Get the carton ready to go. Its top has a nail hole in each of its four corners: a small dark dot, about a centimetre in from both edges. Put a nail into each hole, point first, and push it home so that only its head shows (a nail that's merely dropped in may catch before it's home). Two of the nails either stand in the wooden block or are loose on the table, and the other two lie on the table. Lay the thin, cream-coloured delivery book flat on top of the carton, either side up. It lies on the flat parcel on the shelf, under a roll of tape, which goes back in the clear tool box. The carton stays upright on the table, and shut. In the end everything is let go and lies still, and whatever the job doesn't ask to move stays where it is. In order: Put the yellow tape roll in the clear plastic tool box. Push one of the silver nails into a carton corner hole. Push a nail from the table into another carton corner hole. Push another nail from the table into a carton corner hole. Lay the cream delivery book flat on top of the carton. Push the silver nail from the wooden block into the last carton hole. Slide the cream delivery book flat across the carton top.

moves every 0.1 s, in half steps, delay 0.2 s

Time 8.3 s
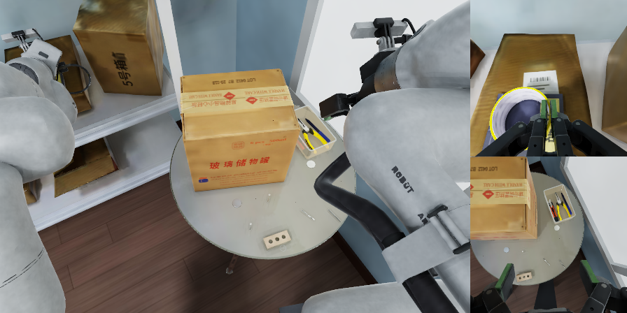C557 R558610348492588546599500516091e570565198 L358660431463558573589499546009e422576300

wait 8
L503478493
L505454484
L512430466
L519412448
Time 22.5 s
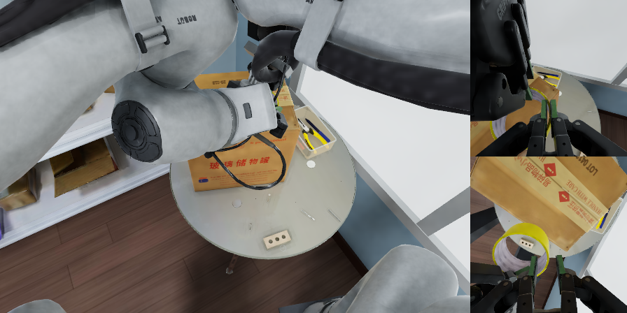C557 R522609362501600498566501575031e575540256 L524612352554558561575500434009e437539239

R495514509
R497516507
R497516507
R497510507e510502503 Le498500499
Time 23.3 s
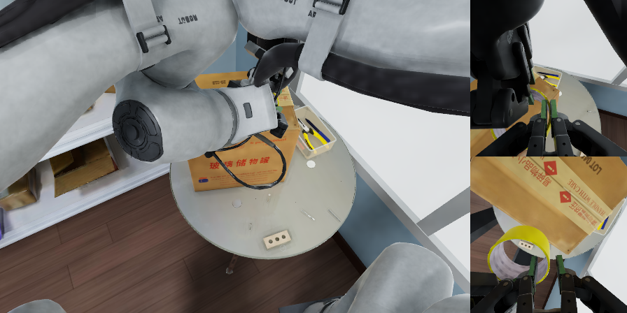C557 R522614362501600498566501575031e576540257 L524612352554558561575500434009e437539239

R498502509503500503470
R498500509503500503470
R495498509504500501473
R495498509504500501484
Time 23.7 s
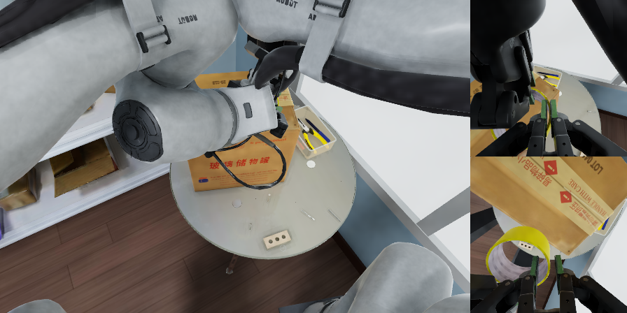C557 R522614362501600498566501575017e577540257 L524612352554558561575500434009e437539239

R495498509504500501492
R497498507503498503492
R497498507503498503492
R498498506 L503500497
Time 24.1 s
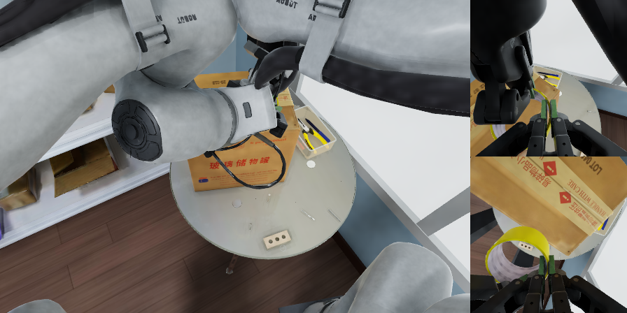C557 R522614363501600499567501574008e577540257 L523612352554558561575500434009e437539239

R498500506 L504500495
R499500504 L504500495
R499500504 L504500495
R499500504 L504500495
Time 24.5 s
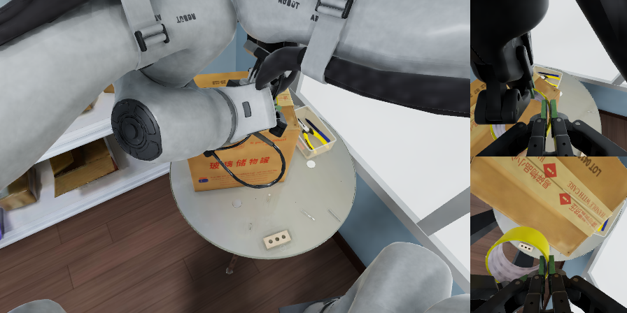C557 R522614363500600499567501575008e577540257 L523612352554558562576500434009e437539239

R499500504 L504500495
R499500504 L504500495
R499500504 L504500495
R499500504 L504500495
R499500504 L504500495
R499500504 L504500495
R499500504 L504500495
R499500504 L504500495
L505500494
L505500494
L504500495
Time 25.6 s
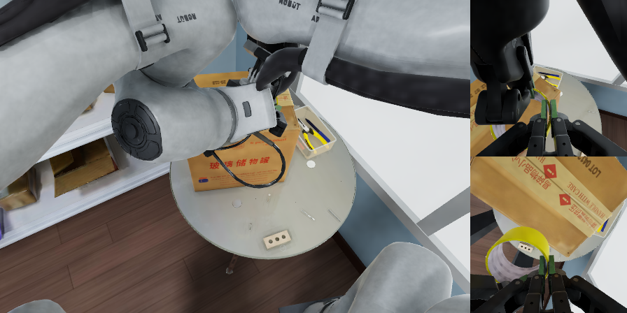C557 R522614363500600500566500575008e577540257 L523612352553558562576500435009e438539239

L504500495
L504500495500502500517
L504500495500502500517
L504500495500502500516
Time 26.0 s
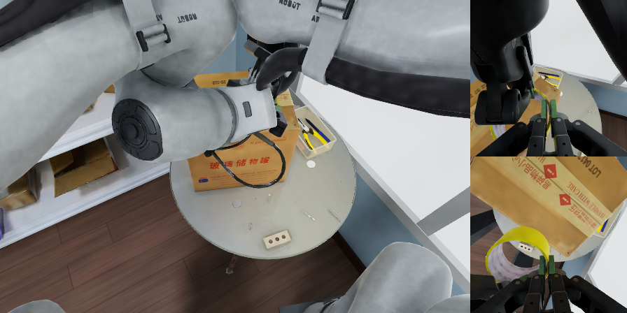C557 R522614363500600500566500575008e577540257 L523612352553558562576500435009e438539239

R503502497 L496500505503498500507
R502502494 L492500509
R502502494 L492500509
R502502494 L492500509
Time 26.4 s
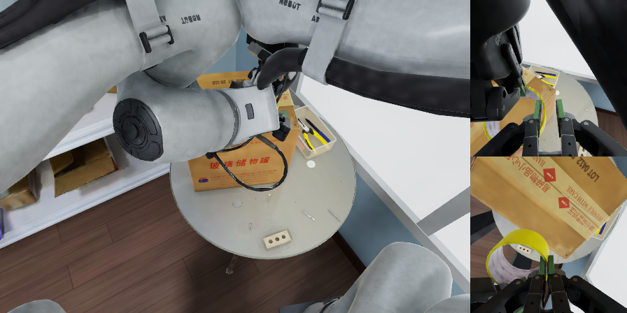C557 R521614364499600501565500576007e577540257 L525612351555558560574499433025e438539239

R502502494 L492500509
R502500494 L491500508
R502498494 L491500508
R501498493 L491500505
R501496493 L480478489
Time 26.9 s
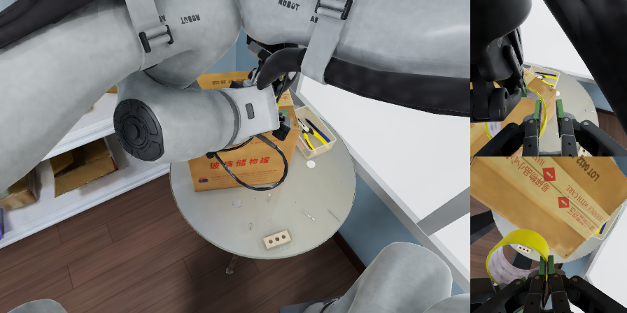C557 R522615364499600501565500576007e577540257 L525612351555558561574500433025e437539239

R501496493 L469456475
R501496496 L451454452502506494500
R500496497 L438462434504512488500
R500496497 L428476421508516484500
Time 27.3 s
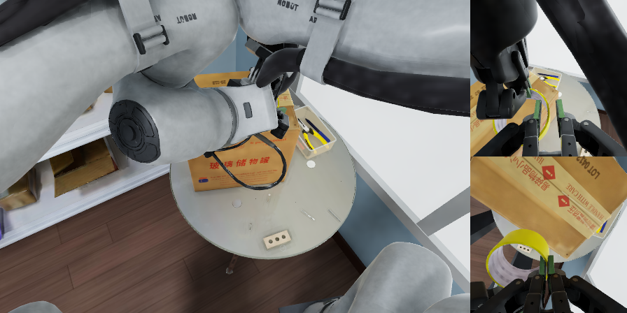C557 R522615364500600500566500575007e577540257 L523608350555556562574501433025e434540236

R498496499 L442490429504514485500
R526500509500510500494 L438494437507516482500
R555504521500520500494 L431492449511516480500
R580506532500526500494 L420494456515520479500
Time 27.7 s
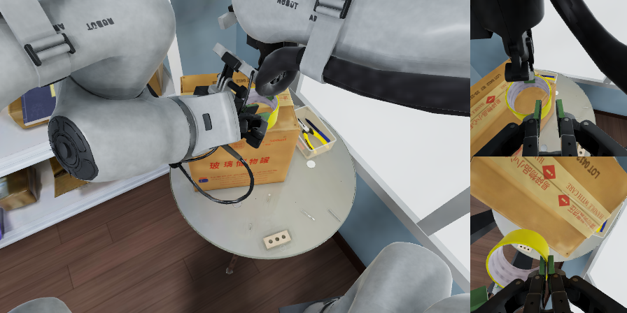C557 R522614364500600500567500574007e577540257 L513605341563551559570498428025e418545231

R570506528500520500494 L437492467512514482500
R573506531501522498494 L433488481512514482500e385580492
R575506535501524498494 L427486495514514483500
R584508540501528498494 L416490509514516483500
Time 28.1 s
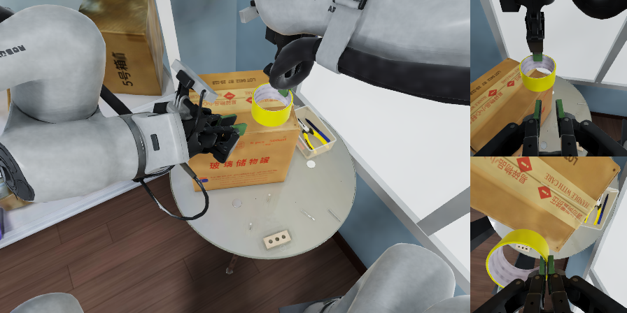C557 R532615367499600499575501566007e578540256 L502606337571543556564495423025e400555229

R568508534501522498494 L432490507511514486500
R571510537503522497494 L427486513513516484500
R574512539503524497494 L421482521514518486500
R584514545503528497494 L406482530515520484500e448562532
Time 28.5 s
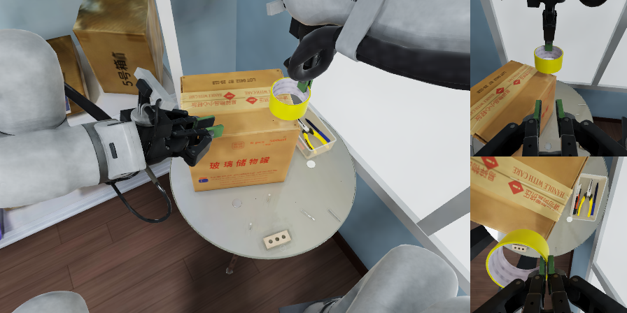C557 R543615371499600499583502556007e578540257 L492608338577534554559494419025e387565231

R568512540503522497494 L422482529513516487500e464544528
R567518544503522497494 L417484533514514486500
R567524547504526498494 L414482533513516484500
R574530552504530498494 L404480535514518483500
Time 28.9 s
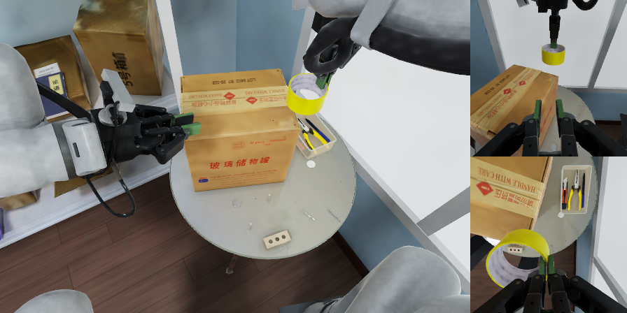C557 R553616374499600498589502545007e577540258 L482608340583526549552495415025e379575234

R560526544504524498494 L419480532514508486500
R536518532503514500494 L442474527509504486500
R512510523503508500494 L461474517504502488500
R499506517 L468482510
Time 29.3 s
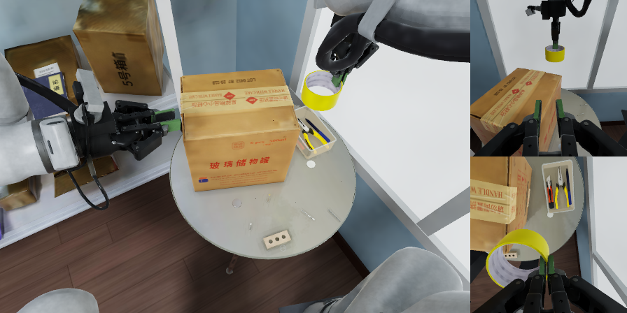C557 R563619379501600499594500534007e575540261 L473608344587518546547497412025e373586238

R496506515 L472488509
R497504513 L472492509
R497504513 L472494509
R497504510 L475492508
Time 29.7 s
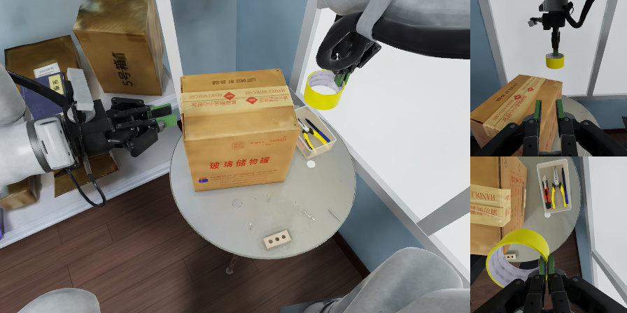C557 R563619380501600499595499532007e574540262 L473607344588515546547496412025e371591238

R499504507 L482492506
R502504504 L492496501
L501502496
L503506493
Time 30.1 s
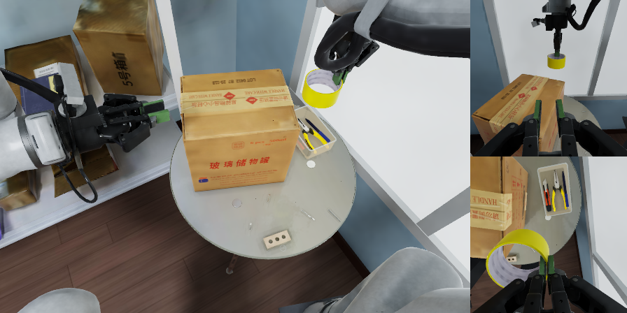C557 R563620381501600500595499532007e574540262 L469605346587514547548495412025e371591239

L503510493501502506500
L503510493
L501510493
L501510493
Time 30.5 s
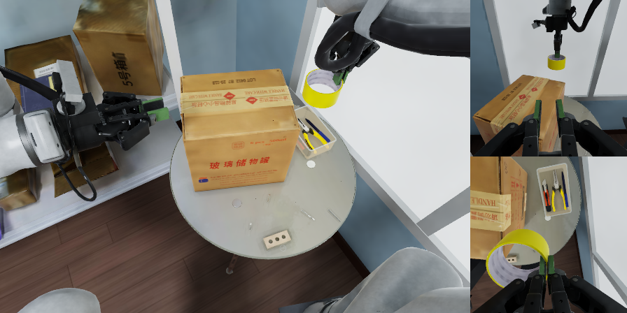C557 R563620381500600500595500531007e574540262 L469605346587515546547496412025e371591239

L499508494
L499508494
L499506494
L499504494
L498504496
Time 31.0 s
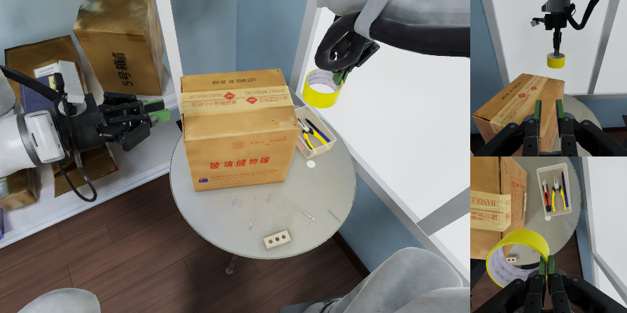C557 R563620381500600500595500531007e574540262 L470606346587516546547496412025e371590239

L498502496
L497502497
hold
hold
hold
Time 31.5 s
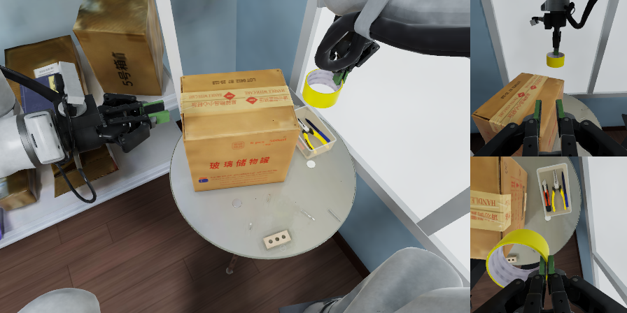C557 R563620381500600500595500532007e574540262 L469606345587516546547496412025e371590238

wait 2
L502500501e499504502
L501494506504498498500e499504502
L500486510505496497500e497504500
L498474519508494494500e498506499
L496458527510490490500e498506496
L491442539511484486500e496508492
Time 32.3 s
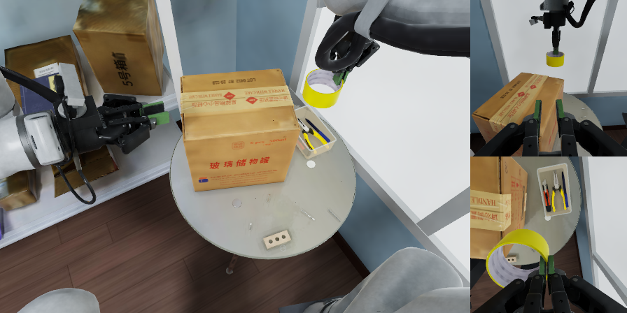C557 R563620381500600500595500532007e574540262 L470606345587517546547498412025e371590238

L485424550511478480500e496510489
L479410563513472474500e496510486
L472402570514468473500e494514485
L464406576513464474500e494516482
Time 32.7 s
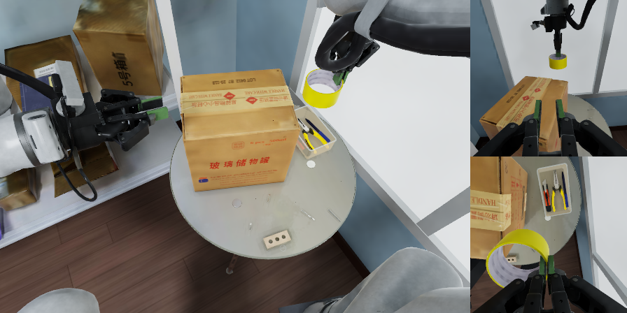C557 R563620381500600500595500532007e574540262 L469601347586512550550504413025e371590237

L453412580510462475500e494518482
L443414585509460476500e492520481
L431420588505458478500e492522481
L420430592502454481500e492524478
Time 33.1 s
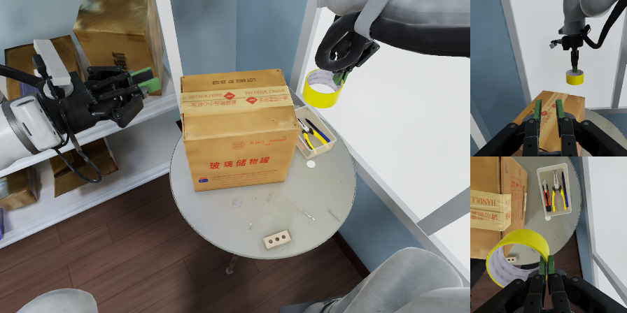C557 R563620381500600500595500532007e574540262 L464590355579502561561508421025e371590235

L409436593501454483500e491526477
L400448591497454485500e490528474
L391466589492454488500e490530474
L387486586486456491500e491532472
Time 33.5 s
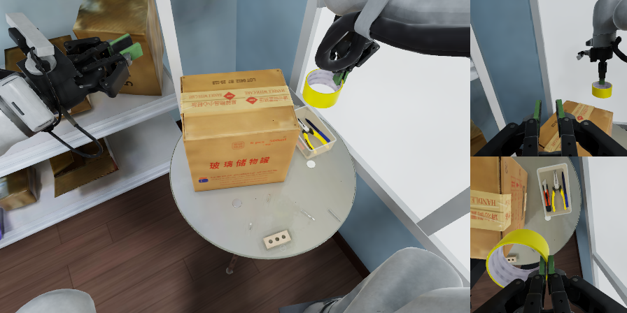C557 R563620381500600500595500532007e574540262 L455581366566496575575510434025e371590232

L383504580481458495500e490532471
L385524572476462498500e490534471
L390546563470468499500e490534471
L396562552466474501500e491534472
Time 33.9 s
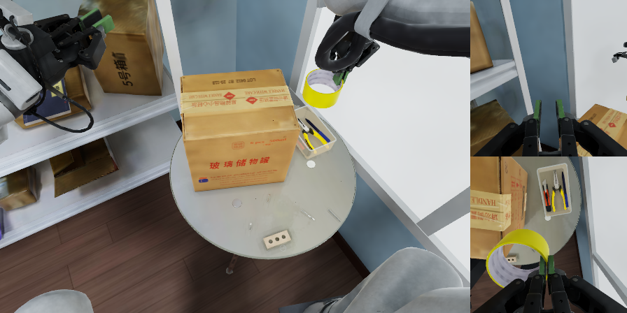C557 R563620381500600500595500532007e574540262 L440578377550499586586509450025e371591228

L406576542462482503500e491534472
L419590530461488504500e493534471
L435602514459498503500e493536471
L450608501458506502500e493536471
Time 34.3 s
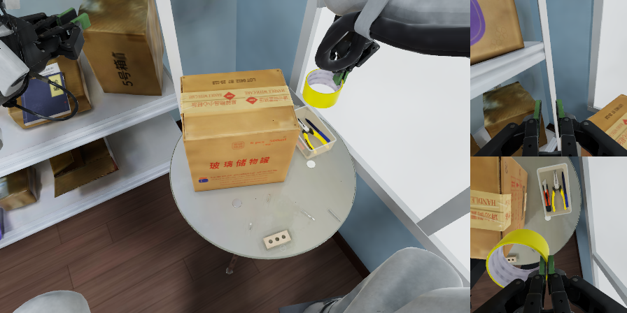C557 R563620381500600500595500532007e574540262 L425585384539513591591509460025e371593224

L469612488459514500500e493536471
L487612474460522498500e494536472
L506608464463528495500e494534472
L524600452465534492500e494534472
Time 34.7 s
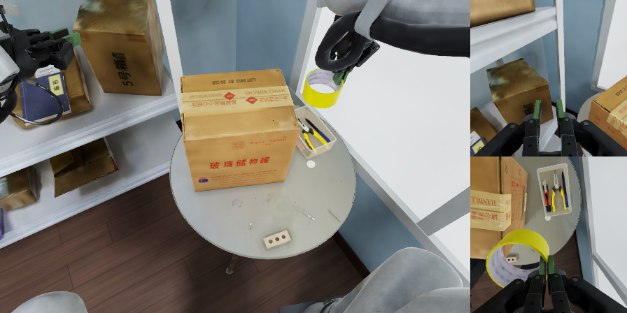C557 R563620381500600500595500532007e574540262 L417598385538530587590507458025e371594221

L540590442470540489500e497534472
L553576435477546484500e497534472
L564562428482548480500e497534472
L573546423488550477500e499534473
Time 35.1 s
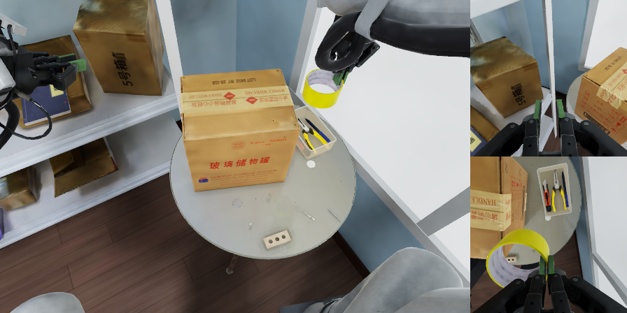C557 R563620381500600500595500532007e574540262 L419611379549542576583503445025e372596217

L580530418493552474500e499532473
L584514416498552470500e497532475
L584498416504552467500e499530476
L582484415508550465500e499530476
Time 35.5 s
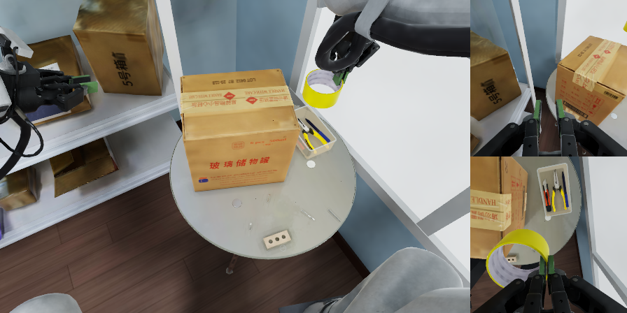C557 R563620381500600500595500532007e574540262 L426617370566542563570497429025e372597213

L580470418512546463500e500530477
L576460420514544460500e499530479
L570450423517540460500e499528479
L563444425517536460500e500528482
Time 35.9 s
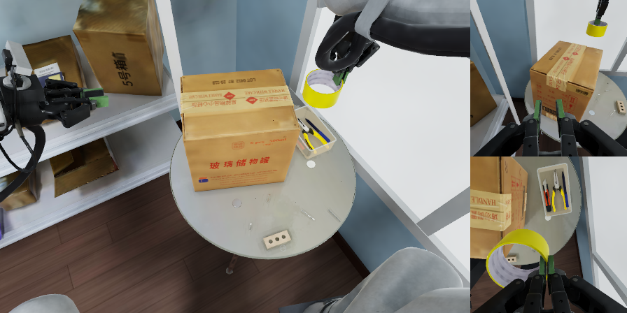C557 R563620381500600500595500532007e574540262 L435616361580533550555495416025e373598211

L557440430517532460500e500526482
L550436435519530461500e500524484
L544436440517526463500e499524486
L539438446516524464500e499522489
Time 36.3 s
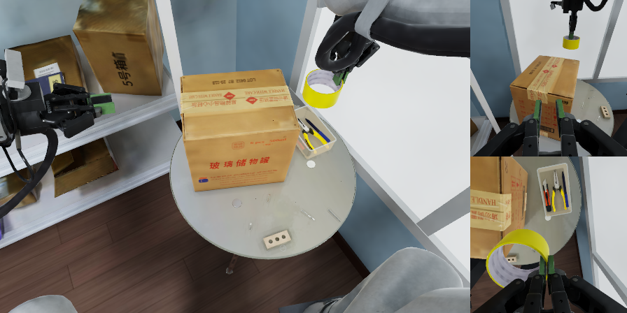C557 R563620381500600500595500532007e574540262 L441611354589520542543498410025e373600208

L533442452515520466500e498520490
L528448459511518468500e498520493
L523454465508516471500e497518495
L517460470506514474500e498518496
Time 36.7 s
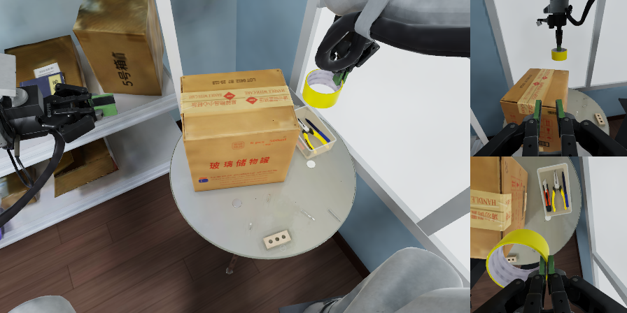C557 R563620381500600500595500532007e574540262 L444607350592511537537502407025e373600207

L514464473503512477500
L513466474502510476500
L513466477500510477500
L513466477500510477500
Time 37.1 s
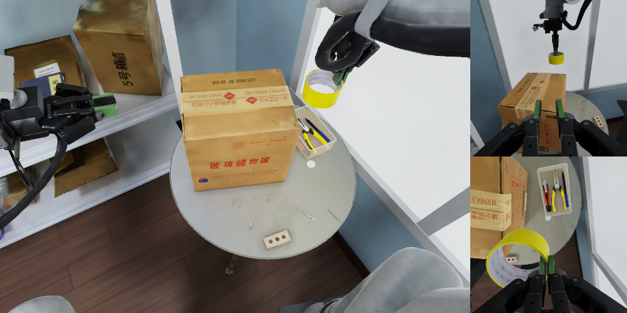C557 R563620381500600500595500532007e574540262 L445606349593510536536503407025e373601207

L510470482501508480500
L506478489500504484500
L502486494499502489500
L501494498499502492500
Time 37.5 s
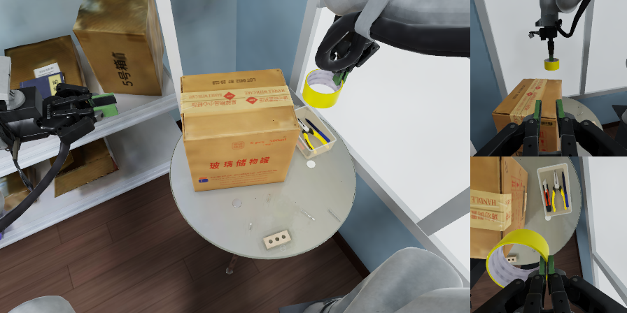C557 R563620381500600500595500532007e574540262 L446603347595503532532501405025e373602206

hold
hold
hold
hold
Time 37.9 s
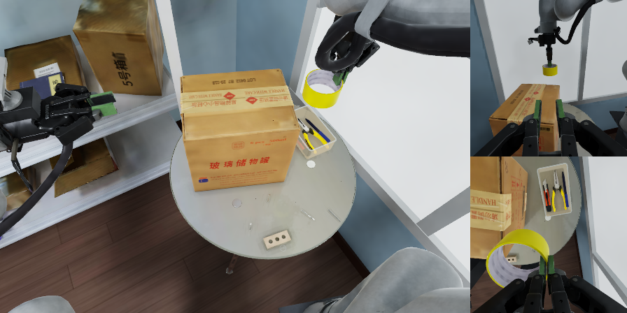C557 R563620381500600500595500532007e574540262 L446602346595499531531500405025e373603206

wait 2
R518522510500510500494
R535544521500520500494
R550564530500528500494
R541556528500524500494
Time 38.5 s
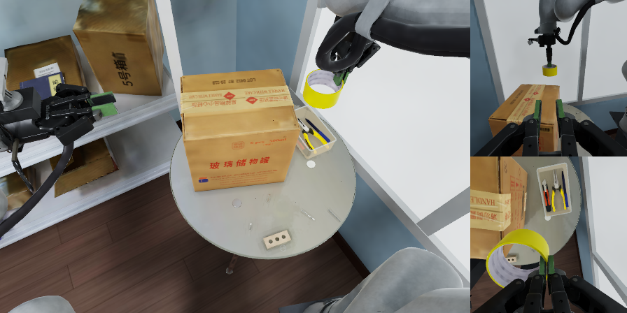C557 R565621381500600500595500530007e573540263 L446602346595499531531500405025e373603206

R543562533498526499494
R544564538498530499494
R550572543500534497494
R541558536498526496494
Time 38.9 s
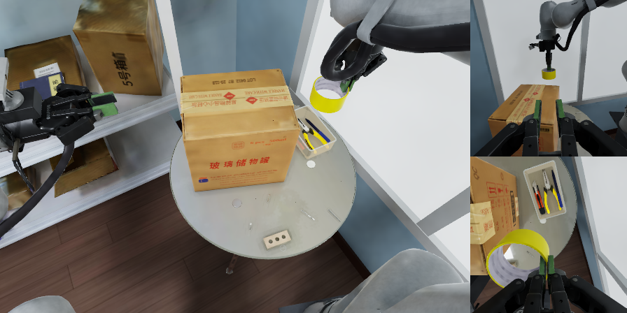C557 R571630384498600500598502518007e571540266 L447602346595499531531500405025e373603206

R535564536498528496494
R530570540500530497494
R532580544501534496494
R526590544499538494494
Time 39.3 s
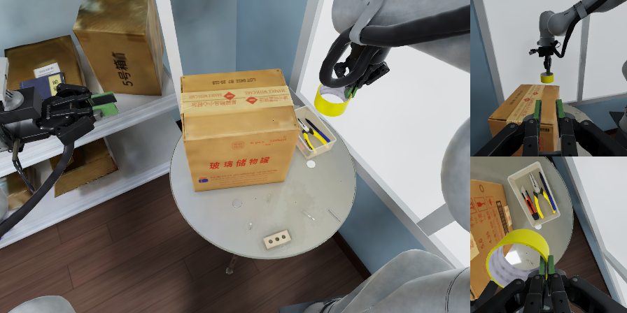C557 R576639388497600500600503505007e566541273 L447602346595499531531500405025e373603206

R516596544498538493494
R506594543498536493494
R500594541498536493494
R497596539499534494494
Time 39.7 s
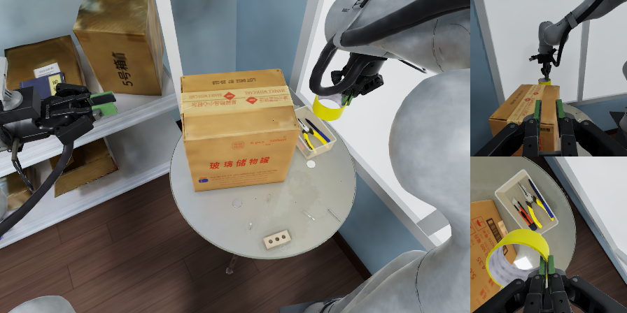C557 R578652393497600501599503487007e560543282 L446602346595499531531500405025e373603207

R495592535499532494494
R497570529499526494494
R502560523499516494494
R504550521501510496494
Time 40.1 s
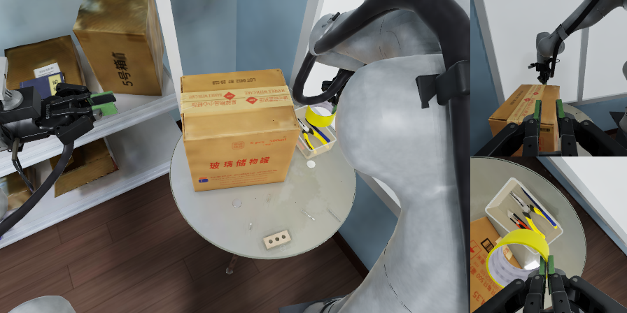C557 R576665396498600500596502473007e553546291 L446602346595499531531500405025e373603207

R503544518500506497494
R505540517
R506536515
R506530515
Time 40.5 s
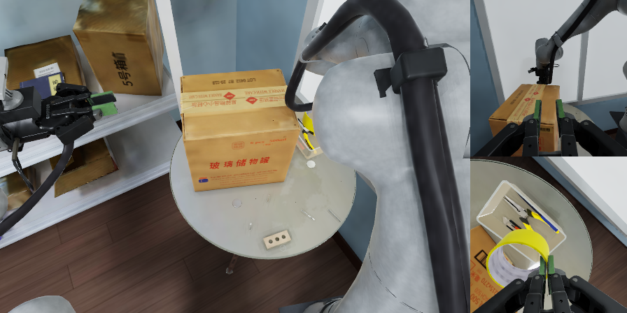C557 R575672397498600500595501468007e549549296 L446602346595500531531500405025e373603207

R506526515
R506522515
R504522514
R504522514
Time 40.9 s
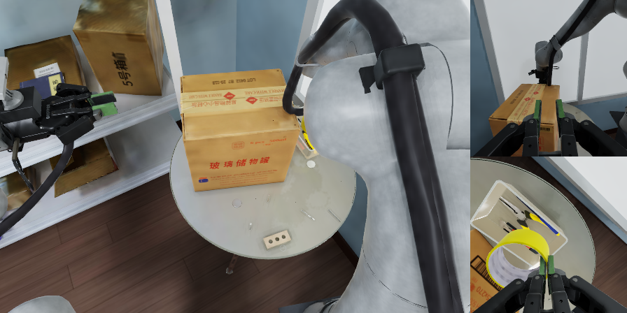C557 R575676397499600499594501467007e548551298 L446602346595500531531500405025e373603207

R504518514
R504512514
R504508514
R504504514
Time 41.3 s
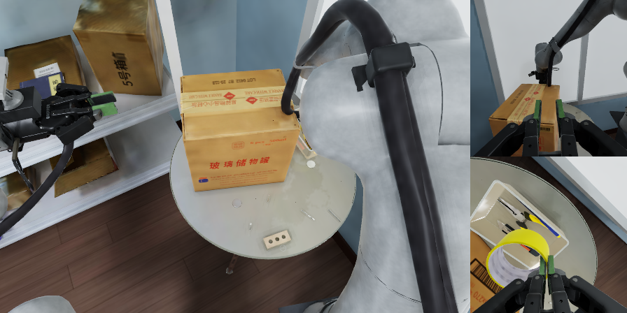C557 R575678397499600499594501467007e547551299 L446602346595500531531500405025e373603207

R504504514
R504504514
R506502512
R504502511
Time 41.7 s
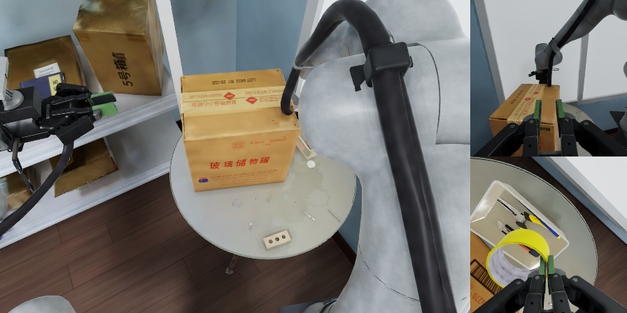C557 R575678397499600500595501468007e547552300 L446602346595500531531500405025e373603207

R502502507
hold
hold
hold
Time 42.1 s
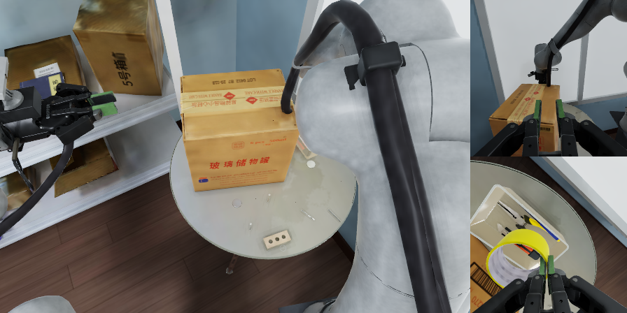C557 R576679399500600500595500469007e547553301 L446602346595500531531500405025e373603207

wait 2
R502508501
R503520505
R503530505
R506540505
R505544504
